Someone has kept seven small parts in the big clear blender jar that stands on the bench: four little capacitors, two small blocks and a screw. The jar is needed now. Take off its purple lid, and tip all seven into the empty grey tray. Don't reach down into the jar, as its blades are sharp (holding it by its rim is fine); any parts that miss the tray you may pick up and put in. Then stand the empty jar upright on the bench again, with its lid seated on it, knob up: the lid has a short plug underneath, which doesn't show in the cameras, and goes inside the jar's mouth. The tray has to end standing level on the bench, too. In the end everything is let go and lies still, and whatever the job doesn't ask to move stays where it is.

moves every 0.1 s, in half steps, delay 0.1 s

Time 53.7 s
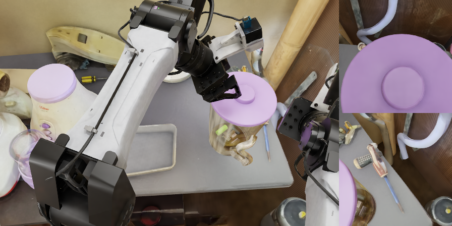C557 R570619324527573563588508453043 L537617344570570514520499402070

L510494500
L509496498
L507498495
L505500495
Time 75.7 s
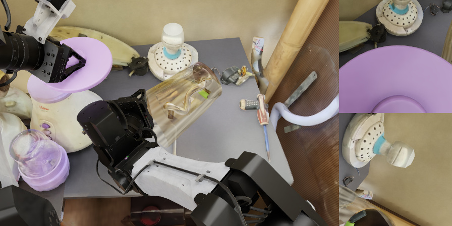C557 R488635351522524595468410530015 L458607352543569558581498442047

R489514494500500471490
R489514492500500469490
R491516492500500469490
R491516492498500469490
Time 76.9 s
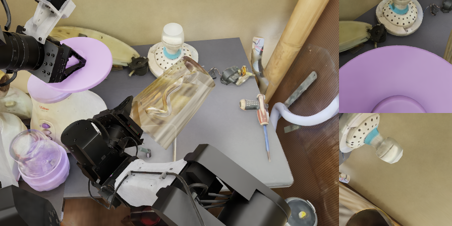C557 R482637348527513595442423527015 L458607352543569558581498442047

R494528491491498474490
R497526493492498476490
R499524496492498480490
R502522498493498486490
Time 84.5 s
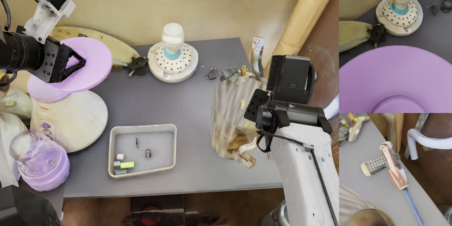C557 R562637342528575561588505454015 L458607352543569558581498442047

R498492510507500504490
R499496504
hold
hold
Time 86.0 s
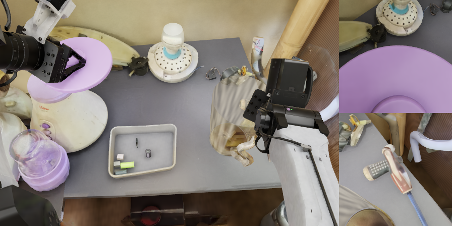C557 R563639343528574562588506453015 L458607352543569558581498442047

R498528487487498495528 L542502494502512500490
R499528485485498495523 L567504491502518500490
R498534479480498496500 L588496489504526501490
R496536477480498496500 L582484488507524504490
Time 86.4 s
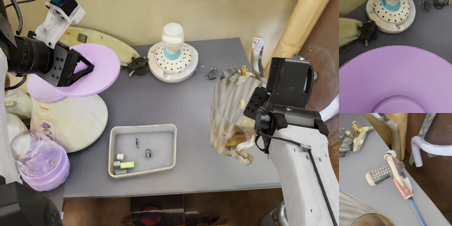C557 R563638345528572564588507453042 L465611351548571551577494437047

R495528475480498496500 L580478485512524502490
R493518472480498496500 L583482484510526502490
R492510470480498496500 L591486483510528502490
R492508468480498496500 L572484488510524502490
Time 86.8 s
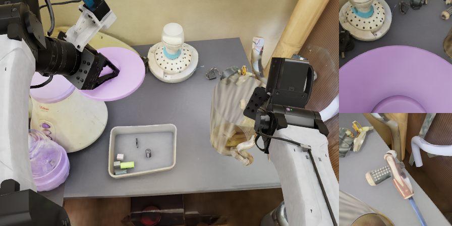C557 R562638344528572563588507453042 L478611350554571545568495427047

R493490464483498495500 L572488486510524500490
R492476458485500495500 L576486486510524500490
R491464453485500495500 L589490485508528500490
R492476458484500497500 L576486486510524500490
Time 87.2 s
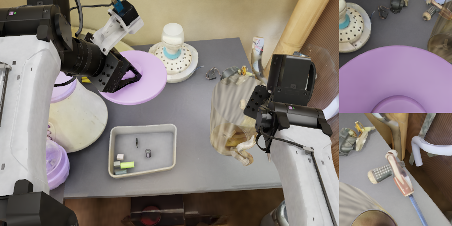C557 R562632343528571564588507454042 L490613348559571539559495419047

R497480442482500497500 L572490488509524498490
R502484429480500496500 L576496488509524498490
R506474418480500496500 L588500487507528497490
R504480429480498496500 L575500490507524497490
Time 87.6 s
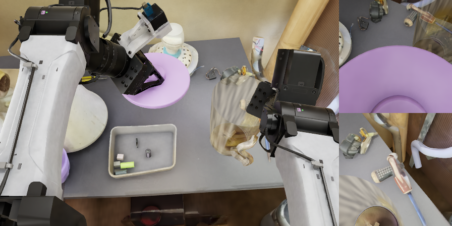C557 R561625338529570566588508453042 L502613346563571533549497413047

R509488424480498498500 L573504492505524497490
R511502414478496500500 L576510497503524496490
R517504403478496500500 L589514495503528496490
R508506420478494498500 L575506494505524497490
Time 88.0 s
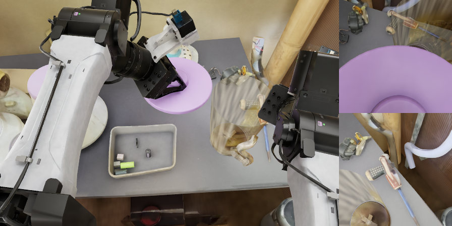C557 R566618329531568566586508450042 L513617344566571524538495408047

R502512427478492500500 L568496497507522495490
R501520435478490500500 L559488499509520494490
R503520435479492502500 L559488501509520494490
R500518439482492500500 L557492499507520493490
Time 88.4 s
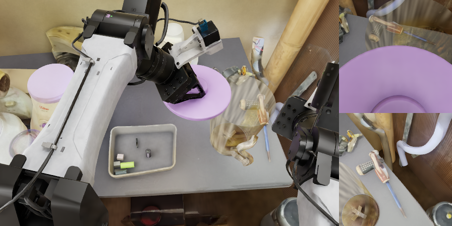C557 R569616322532568566586507450042 L522619342568571518530495405047

R491522451479490502500 L545488499507516495490
R490526457479490502500 L538486501507514493490
R490528459479492504500 L532484502507512493490
R492524460481492502500 L535486501507512495490
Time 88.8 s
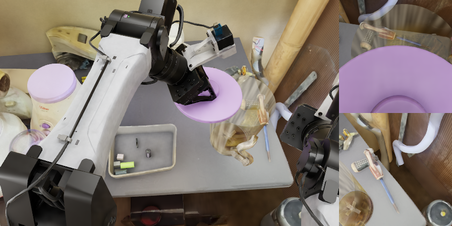C557 R570615318532568566587507451042 L526620342569571514525496403047

R492524460481492502500 L535486501505512495490
R491524462481492502500 L533486498505512495490
R491524464481494504500 L531488498505510495490
R489524465483494505500 L527488495505510495490
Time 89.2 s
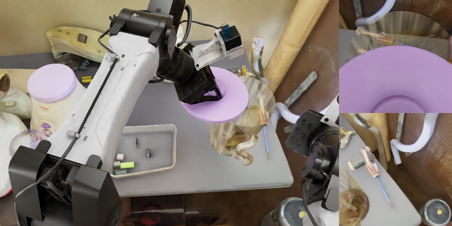C557 R571614315532568566587506451042 L530621342569571512521496402047

R487524471483494505500 L523486496505508495490
R485522475483494505500 L518486500505508495490
R484524477483494505500 L516486503505506495490
R486524477483494505500 L516486503505506495490
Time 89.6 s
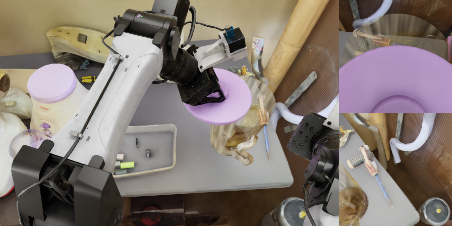C557 R571614314532568566587507451042 L531621341569571512520497402047

R486524479483494503500 L514486501503506494490
R487520481485496503500 L512486500503504494490
R491518484487496504500 L508490500
R494512487491498502500 L504496499
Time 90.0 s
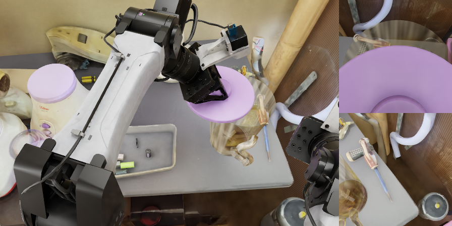C557 R570616312530572563588505453042 L532619342571570511518497402047

R497510493493500503500
R498506498
hold
hold
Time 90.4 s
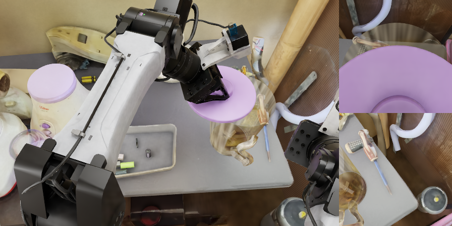C557 R569617311528574561588504453042 L533619342571569511518497402047

hold
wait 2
L516502501
L532504504
L553506508
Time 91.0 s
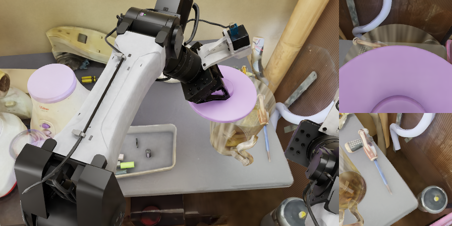C557 R569617311528574561588504453042 L535619341572569511516498401047

L560512514
L542514514
L531518516499492504490
L525518519501492504490
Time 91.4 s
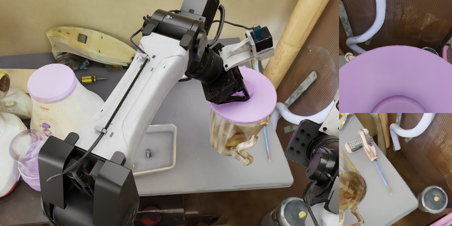C557 R569617311528574561588505453042 L544620341573568508514497401047

L522516521501492504490
L517522518501492504490
L507526516501492504490
L497522514501492504490
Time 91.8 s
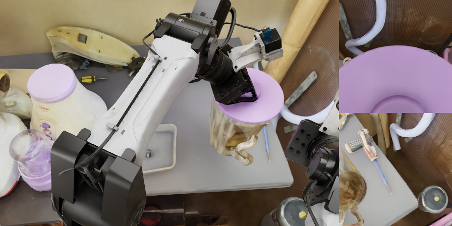C557 R569617311528574561588505453042 L548621343573567509515498401047

L494530509499494506490
L493534505499494506490
L493534505497494506490
L491534504499494506490
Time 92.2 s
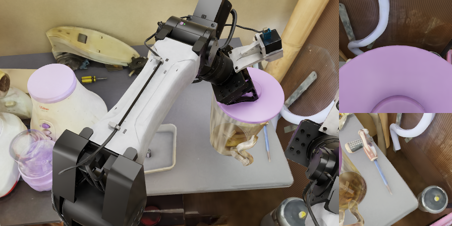C557 R569617311528574561588505453042 L548624343573568510515498401047

L493526505499494506490
L491526504499494506490
L491520502499494504490
L491518502499496504490
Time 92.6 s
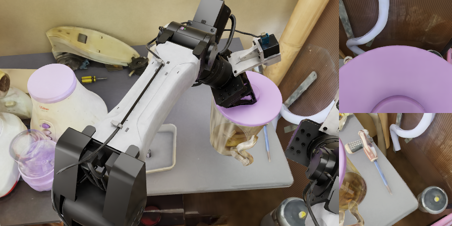C557 R569617311529574561588505453042 L549626344573567510515498401047

L490516500499496506490
L488516500499494506490
L488514500499494506490
L488516500499494506490
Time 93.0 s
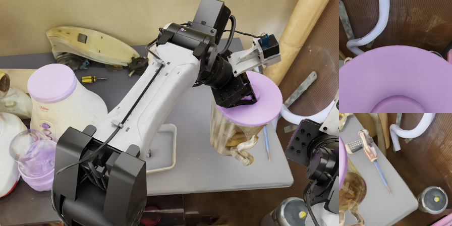C557 R569617311529574561588505453042 L549626344574567510515498401047

L488514500498496508490
L488514500498496508490
L490514500498496508490
L490512498496496507490
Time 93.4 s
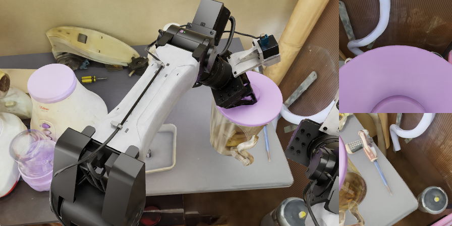C557 R569617311529574561588505453042 L549626344574567511516499401046

L492512498496496507490
L492512498497498506490
L494512501
L494510501
L494510501
L494510501
L496510501
L496510499
L495494503
L495478505
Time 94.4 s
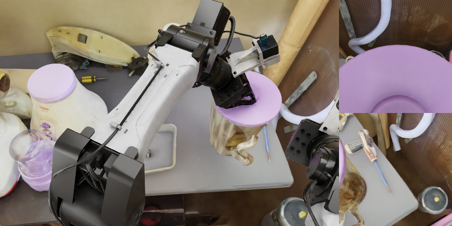C557 R569617311529574561588505453042 L548626344573568512517499401046

L497478504
L512470502500504492490
L516472501500506488490
L520470502503506486490
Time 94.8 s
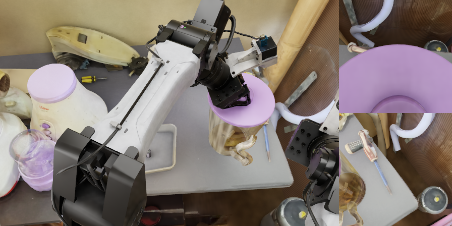C557 R569617311529574561588505453042 L545627344567573512520499402047

L520470502503506486490
L522470502503506486490
L520472502503506486490
L518474502503506486490
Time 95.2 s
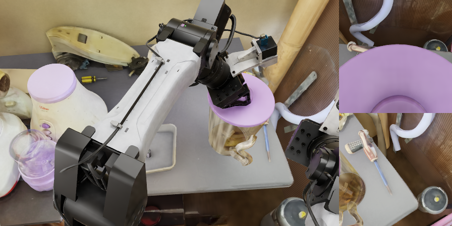C557 R569617311529574561588505453042 L546627344567574512520498402047

L516474499503506486490
L516476499503506486490
L514482501504504491490
L510488502504502493490
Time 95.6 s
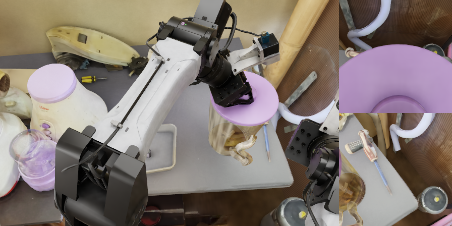C557 R569617311529574561588505453042 L547625343570571510517497402047

L504492503
L502494502
L500498500
hold
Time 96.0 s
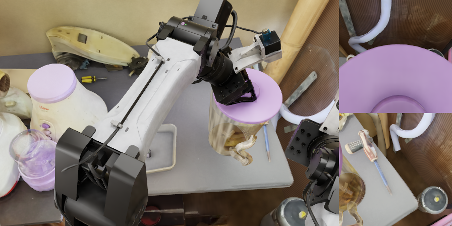C557 R569617311529574561588505453042 L548624344572569511517498401047

hold
L496500497
L496502497
L496502497
L496502497
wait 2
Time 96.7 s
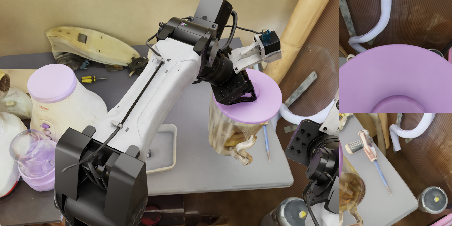C557 R569617311529574561588505453042 L548625344572569511517498401047

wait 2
L498496500
L498496500
L493496503
L489498504
L489502504
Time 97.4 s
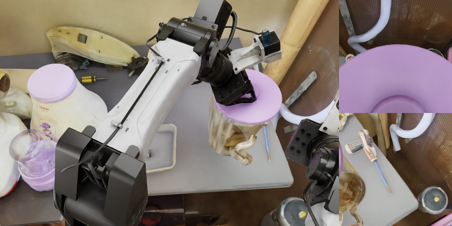C557 R569617311529574561588505453042 L548624344572569511517498401047

L489506504
L493510503
L498512502
L499514504
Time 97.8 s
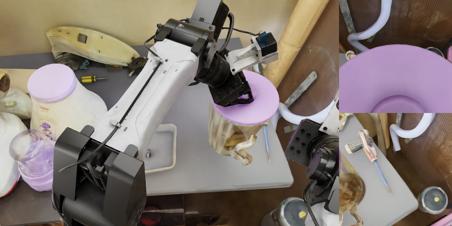C557 R569617311529574561588505453042 L547626344571570510518496402047

L499514504
L499506506
L499506506
L499506506
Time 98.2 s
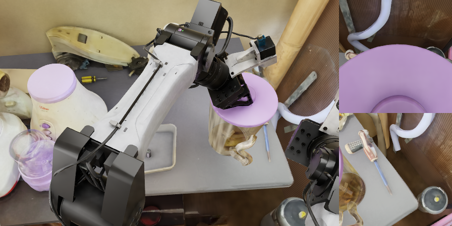C557 R569617311529574561588505453042 L547627344571569511518497402047

L499506504
L497506504
L499506504
L497506504
L498506502
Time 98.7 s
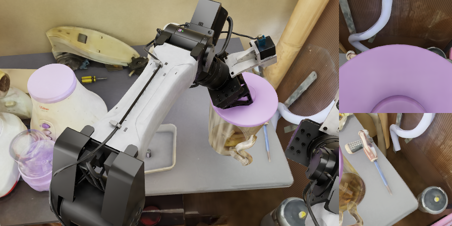C557 R569617311529574561588505453042 L547627344572569511517498402047

L500504502
L500504500
L500504500
L500504500
L500504500
L502504500
L502504500
L500504500
L500504500
L500504500
L500504500
hold
L500504500
L502504500
L502504500
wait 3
L500504500500500502526
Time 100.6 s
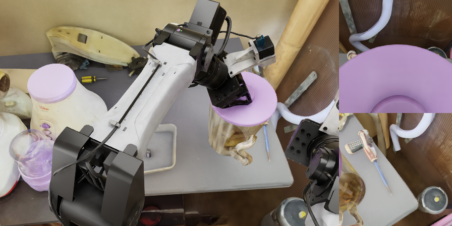C557 R569617311529574561588505453042 L547627344572569511517498401046

L500504500500500502526
L500502500500500502523
hold
hold
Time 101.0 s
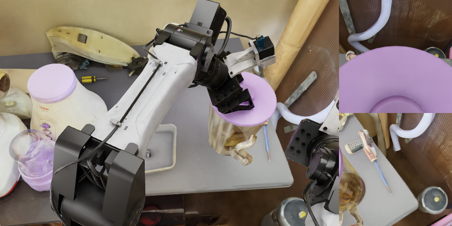C557 R569617311529574561588505453042 L547628344572569510517498401071

hold
L498478500500500502523
L496458501500500502523
L475434493502496500512
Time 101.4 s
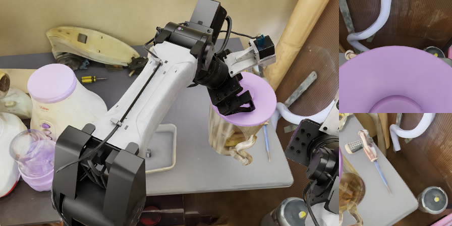C557 R569617311529574561588505453042 L547626345571569510517497401093

L451422480502494500500
L427432467502488500500
L414428461504482499500
L415428455509480498500
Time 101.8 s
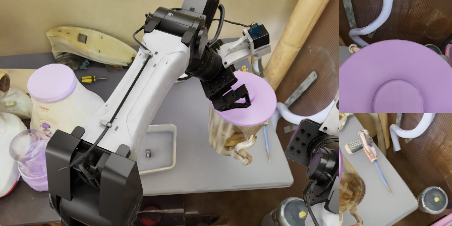C557 R569617311529574561588505453042 L539619343570570512522495403094

L441446466507486497500
L450466474504486499500
L455482479502486498500
L452488476500486500500
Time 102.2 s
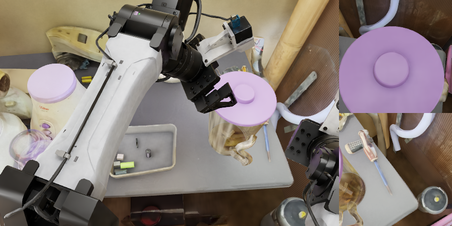C557 R569617311529574561588505453042 L530614338569570517528496404094

L455474481504486499500
L468468486509490498500
L472474484507490497500
L474480485504492499500
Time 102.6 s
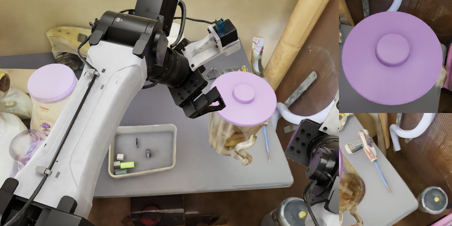C557 R569617311529574561588505453042 L525613336568570521532496405094

L474482487504492499500
L474480487506492499500
L475480483504492499500
L477480483505492497500
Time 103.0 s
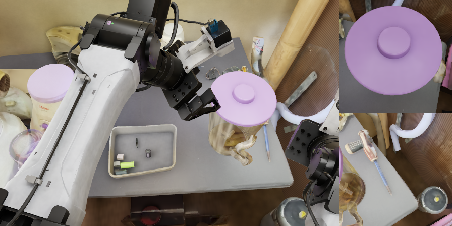C557 R569617311529574561588505453042 L522612335567571522535496406094

L480480486505492497500
L486484489505494497500
L491482492507496497500
L493484495507496497500
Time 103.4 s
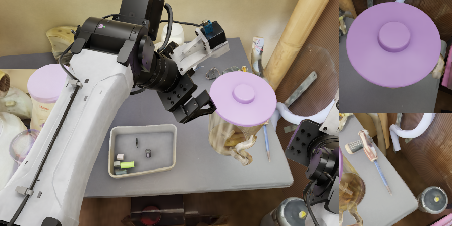C557 R569617311529574561588505453042 L520612334567571523536496407094

L493484495507496497500
L493482495507496497500
L494480497507498497500
L498486502
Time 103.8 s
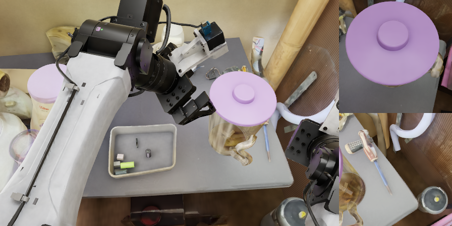C557 R569617311529574561588505453042 L520610333567570525538497407094

L499496504
hold
hold
hold
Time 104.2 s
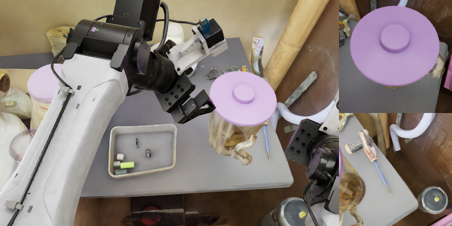C557 R569617311529574561588505453042 L519610333567569526538498407094

hold
hold
hold
hold
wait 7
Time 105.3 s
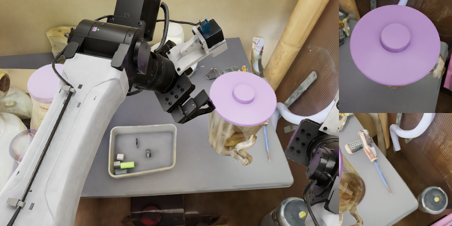C557 R569617311529574561588505453042 L519610334567569526538498407094

done
